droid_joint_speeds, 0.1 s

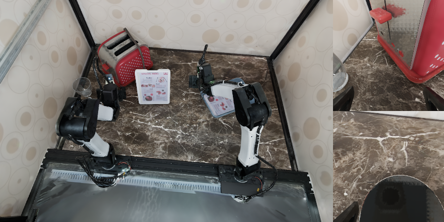R joints 26 120 74 3 12 11, 496 -100 48, 72 12 -68, 17 -99 0, 82. L joints -1 92 22 42 -21 1, 370 363 72, 83 35 -43, 31 -94 -17, 93. Camera -169 32 897, 46 3 -89, 9 -100 1

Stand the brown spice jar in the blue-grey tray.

[0.00, -0.02, -0.02, 0.02, 0.03, -0.03, 0.12, 0.00, 0.00, 0.00, 0.00, 0.00, 0.00, 0.00]
